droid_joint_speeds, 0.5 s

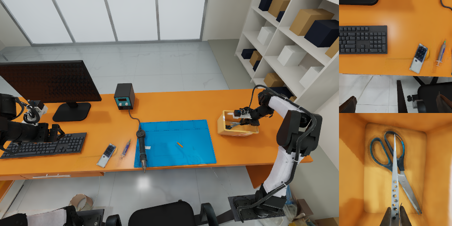R joints -18 121 97 -61 -22 -100, 421 -470 73, 19 34 -92, 98 -14 15, 8. L joints 13 77 99 -86 7 12, 268 441 312, 46 -1 -89, -1 -100 0, 92. Camera -78 -3 806, 64 -4 -76, -8 -100 -1

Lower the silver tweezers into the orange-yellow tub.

[0.03, 0.04, -0.11, 0.17, -0.01, 0.03, 1.00, 0.00, 0.00, 0.00, 0.00, 0.00, 0.00, 0.00]
